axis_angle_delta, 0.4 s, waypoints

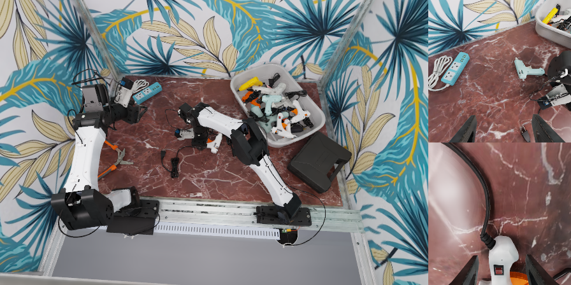R 310 56 20, 0 0 -100, 100 -6 0, 51. L 326 282 273, 73 -36 -59, -44 -90 1, 57. Camera -188 -31 951, 48 2 -88, 5 -100 0

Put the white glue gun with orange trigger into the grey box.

right position: -0.1 0.0 -0.5; rotation: -0.69 0.72 -0.03 0.6; gripper: 5.1
left position: 0.0 0.0 0.0; rotation: 0.76 -0.28 0.58 0.1; gripper: 5.8
